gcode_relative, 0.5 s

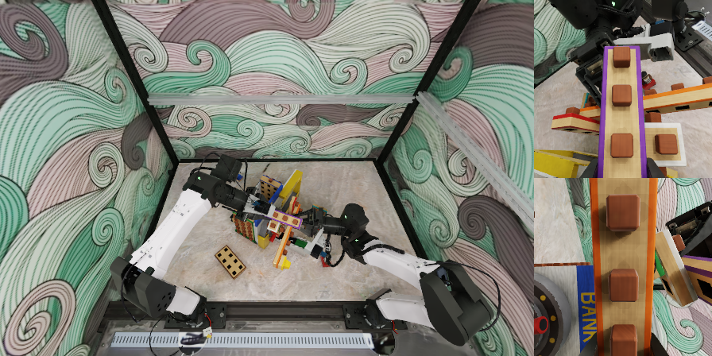R 238 -29 239, 15 99 -1, 4 0 100, 31. L 229 52 303, -6 -82 -57, -84 35 -42, 31. Camera -116 52 876, 65 1 -76, 0 -100 -1

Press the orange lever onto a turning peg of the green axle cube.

T1 G91 G1 X0.0 Y0.0 Z0.0 A0.0 B0.0 C0.0 S0.0
T2 G91 G1 X-0.1 Y0.5 Z-0.3 A0.2 B0.2 C0.1 S0.0
